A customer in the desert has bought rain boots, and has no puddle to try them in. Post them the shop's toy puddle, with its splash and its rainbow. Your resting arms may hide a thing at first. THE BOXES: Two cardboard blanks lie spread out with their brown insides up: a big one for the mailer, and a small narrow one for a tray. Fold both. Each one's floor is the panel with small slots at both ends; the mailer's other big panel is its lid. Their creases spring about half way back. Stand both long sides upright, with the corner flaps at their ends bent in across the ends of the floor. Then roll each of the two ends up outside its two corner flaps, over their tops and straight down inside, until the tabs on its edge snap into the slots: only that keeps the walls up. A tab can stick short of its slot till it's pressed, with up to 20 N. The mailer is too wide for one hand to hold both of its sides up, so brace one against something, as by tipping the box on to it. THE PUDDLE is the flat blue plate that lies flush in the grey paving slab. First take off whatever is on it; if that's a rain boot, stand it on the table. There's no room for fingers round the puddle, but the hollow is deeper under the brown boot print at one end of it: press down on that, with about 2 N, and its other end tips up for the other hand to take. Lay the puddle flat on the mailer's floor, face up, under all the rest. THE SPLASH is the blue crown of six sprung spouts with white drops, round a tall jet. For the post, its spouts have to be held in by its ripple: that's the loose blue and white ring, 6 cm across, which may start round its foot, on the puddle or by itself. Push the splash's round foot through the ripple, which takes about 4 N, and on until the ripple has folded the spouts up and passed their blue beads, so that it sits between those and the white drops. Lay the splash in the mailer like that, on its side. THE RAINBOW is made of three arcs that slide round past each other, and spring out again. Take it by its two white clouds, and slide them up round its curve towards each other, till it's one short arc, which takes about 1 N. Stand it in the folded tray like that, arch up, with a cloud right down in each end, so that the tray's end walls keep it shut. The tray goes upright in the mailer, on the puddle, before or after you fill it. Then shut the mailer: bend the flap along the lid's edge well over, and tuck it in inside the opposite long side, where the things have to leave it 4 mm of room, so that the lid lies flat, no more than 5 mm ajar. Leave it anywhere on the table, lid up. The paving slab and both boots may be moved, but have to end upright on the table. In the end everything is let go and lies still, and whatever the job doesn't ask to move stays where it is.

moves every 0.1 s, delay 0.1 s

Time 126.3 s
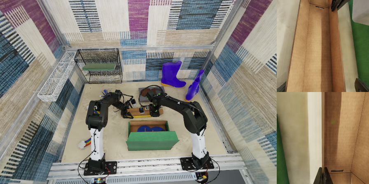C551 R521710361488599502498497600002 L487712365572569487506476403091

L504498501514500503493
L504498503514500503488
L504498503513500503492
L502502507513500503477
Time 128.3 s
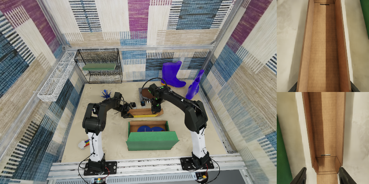C551 R524699367485599501506500600054 L487715367571570502506497400060

R516473505501491512532 L500499503503499504500
R515484508502491513520 L500498502503500504500
R512492507503491513510 L500498503503500504500
R506493504504491511500 L500499503503499504500
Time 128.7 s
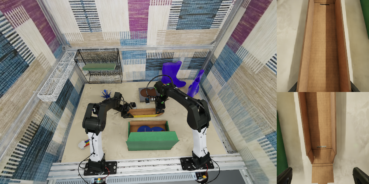C551 R531698370478598497506504600091 L487715367571570502506497400060

R500492503505491510500 L500498503504499504500
R497490502506491508500 L500498503504499504500
R497491500506492507500 L500498503503499504500
R497491500505492506500 L500499503503499504500
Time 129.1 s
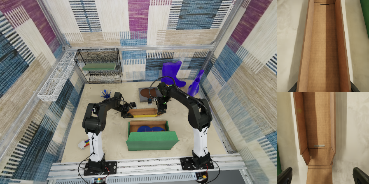C551 R533702371473596496504505600091 L487715367571570502506497400060

R498489500505493505500 L500499503503500504500
R499488502506493505500 L500498503503500504500
R500490500505494504500 L499498503503499504500
R500491500504494504500 L500498503504499504500
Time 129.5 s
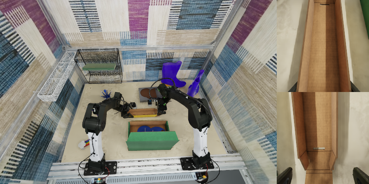C551 R533706371471596496503505600091 L487715367571570502506497400060

R499487500504494504500 L500498503504499504500
R499485500505494504500 L500499503503499504500
R499485499504494503500 L499499503503499504500
R499484499504494503500 L499499503503499504500
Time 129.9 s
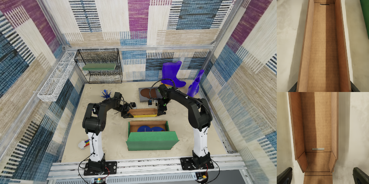C551 R533707371470595497503504600091 L487715367571570502506497400060

R499482500504494503500 L500499503503499504500
R499482500504494503500 L500499502503499504500
R499482500504494503500 L500498502503499504500
R499482500504494503500 L500499502503499504500
R499482500504494503500 L500499502503499504500
R499482500504495503500 L499498503503499504500
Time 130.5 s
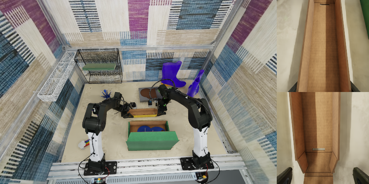C551 R533707371470595497501504600091 L487715367571570502506497400060

R499483500503496503500 L499498503503500504500
R499485500503498502500 L500498503503499504500
R499488500 L500498503504499504500
R499489501 L500498503504499504500
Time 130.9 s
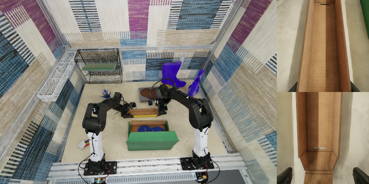C551 R533705371469595497498503600091 L487715367571570502506497400060

R499489501 L500499503503499504500
R499489501 L500499502503499504500
R499489501 L500498503503500504500
R499489501 L500499503503500504500
R499489501 L500498503503499504500
R499490501 L500498503504499504500
R499492501 L500498503504499503500
R499496501 L500498503503499504500
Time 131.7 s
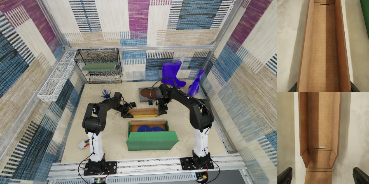C551 R533703371468595498498501600091 L487715367571570502506497400060

L500499503503499504500
L500498502503499504500
L499499503503499504500
R499501498500501500500 L499499503503499504500
R500503494499503500500 L500498503503499504500
R500508494 L500498503503499504500
R502513495 L499499503503499504500
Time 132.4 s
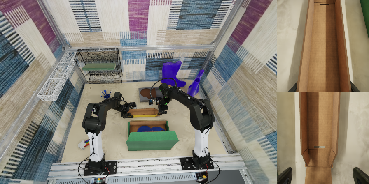C551 R534702370468595499498501600091 L487715367571570502506497400060

R501516497 L500499503503500504500
R501517498 L500498503503499504500
R501517498 L500498503503499504500
R501518498 L500498503504499503500
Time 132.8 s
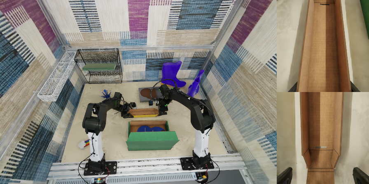C551 R534704370468595499499501600091 L487715367571570502506497400060

R501518497 L500498503504499504500
R501517498 L499498503503499504500
R501515498498502500460 L500499502503499504500
R501513498498502500460 L500499502503500504500
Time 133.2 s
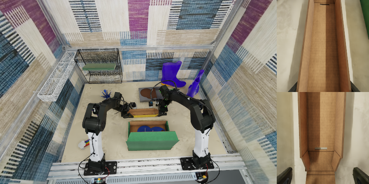C551 R534706370467595500499500600082 L487715367571570502506497400060

R501513496498502499460 L499498503503499504500
R501513496497502499463 L500498503503499504500
R502513496498502499472 L500498503503499503500
R503514494496502498490 L501497503503500503500
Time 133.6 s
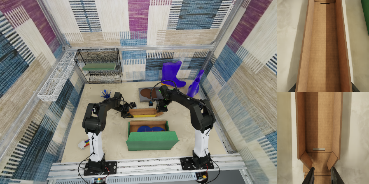C551 R533706370466594501499498600020 L487716367571571502506497400060

R504514492496502498500 L501497503503500502500
R504514492496502498500 L501497503503500502500
R504514492496502498500 L501497504504500502500
R504514492495502498500 L501497504504500502500
R504514492495502497500 L501497503504500502500
R504514492495502497500 L501497503503500502500
R504514492495502497500 L501497503503500502500
R504514493495502498500 L501497503503500502500
R504514493495502498500 L501497503503500502500
R504514493496502498500 L501497503504500502500
R503514492496501498500 L501497503503500502500
R504514492496501497500 L501497503503500502500
R504514493496501497500 L501497503503499502500
R504514493496501497500 L501497503503499502500
R505514493496502497500 L501497503503500502500
R505513493496502497500 L501497503503500502500
R504491494496502497510 L501497503503500502500
R504468495496501497510 L501497503503499502500
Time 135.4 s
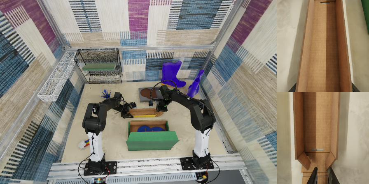C551 R533706370466594501499498600017 L487716367570571502506497400060

R508470496490511500500 L501497503503500502500
R512480499487521503500 L501497503503499502500
R517496493481529504494 L501496503503499502500
R519502493477533505494 L501496503503499502500
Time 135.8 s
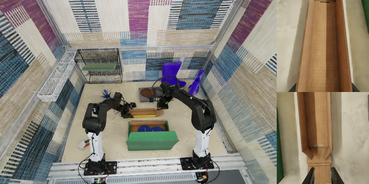C551 R535698372465594498509505599024 L487716367570571502506497400060

R516502493477534506493 L501496503503500501500
R513503492477535507500 L500496503503500501500
R512503491477535507494 L500496503503499501500
R512502490476535507500 L501496503503499501500
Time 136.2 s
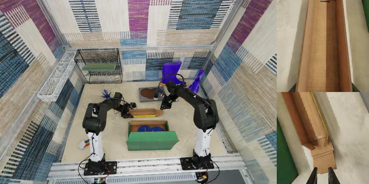C551 R541697373459591493540525588016 L487716367570572502506497400060

R511497493477535508495 L500496503503499501500
R511493496478536508500 L500496503503499501500
R511492497478536508500 L501496503503499501500
R510492498478536508500 L501496503503499501500
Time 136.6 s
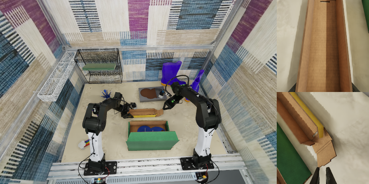C551 R548697375449586490567546558010 L487716367570572502506497400060

R510494498478535508500 L501495503503499501500
R510496498478535508500 L500496503503499501500
R509503499480533509490 L500496503503500501500
R508509501482532509490 L500496503503500501500
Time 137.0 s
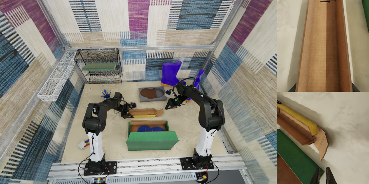C551 R553697375442581491577558525005 L487716367570572502506497400060

R503523502488522509500 L501496503503499501500
R498533504494513508500 L500496503503499501500
R495533505498506507500 L500496503503499501500
R495533506500503506500 L501496503503499501500
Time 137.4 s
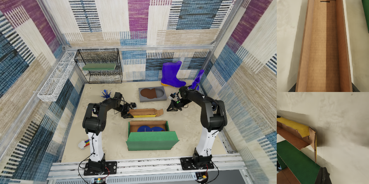C551 R556704375435575494575566500000 L487716367570572502506497400060

R496529506500502505500 L500496503503499501500
R497525504500502504500 L500496503503499501500
R498517503 L500496503503499501500
R499513502 L500496503503499501500
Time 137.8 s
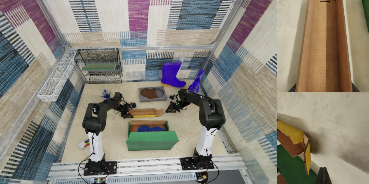C551 R555709376432573495573568500000 L487716367570572502506497400060

R499512501 L501496503503499501500
R500512499 L501496503503500501500
R500512498 L500496503
R500512498 L500496503
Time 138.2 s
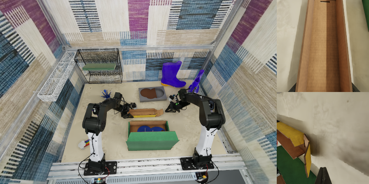C551 R555709376431573496573569500000 L487716367570572502506498400060

R500512498497500501500 L500496503
R500512498 L500496503
R500512498 L500496503
R500512498 L500496503
R500511498 L500496503
R501509499 L501496503
